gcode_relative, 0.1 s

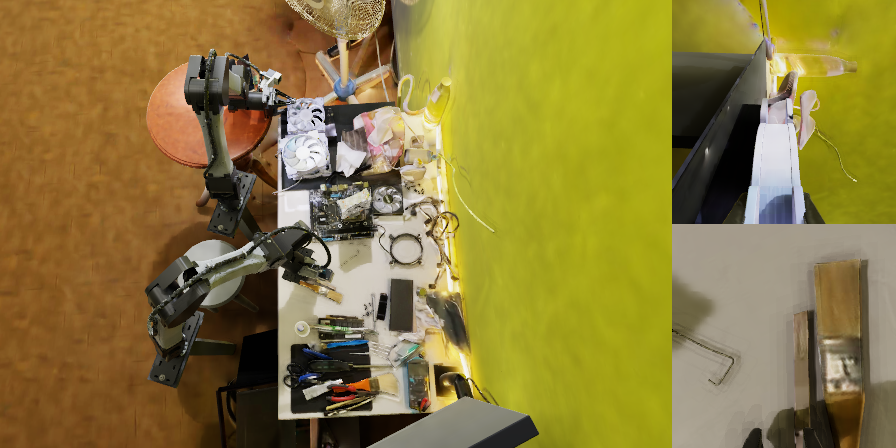R 312 75 18, 55 -5 -84, -12 -99 -2, 22. L 83 573 49, 96 25 -6, 6 2 100, 25. Camera 437 -119 1255, -9 28 -96, 96 29 0

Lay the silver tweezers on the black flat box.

T1 G91 G1 X0.0 Y0.0 Z0.0 A0.0 B0.0 C-0.2 S20.8
T2 G91 G1 X0.4 Y-0.1 Z-0.3 A0.0 B0.0 C0.0 S0.0
